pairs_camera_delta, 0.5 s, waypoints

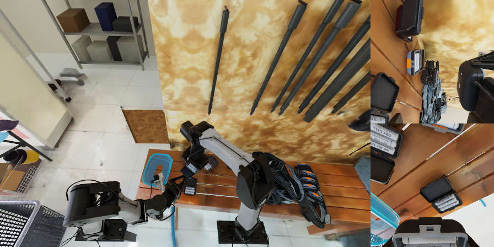R 39 203 748, -10 73 67, 75 50 -44, 61. L -11 274 747, 63 -46 62, 11 -75 -66, 62. Camera 846, 0 -64 -77

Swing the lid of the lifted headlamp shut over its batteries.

R: position x=+0 y=+0 z=+0 rotation rx=+0.1 ry=-0.1 rz=+0.0 grip=-5 | L: position x=+40 y=-52 z=-8 rotation rx=+1.2 ry=+2.2 rz=+0.4 grip=+1
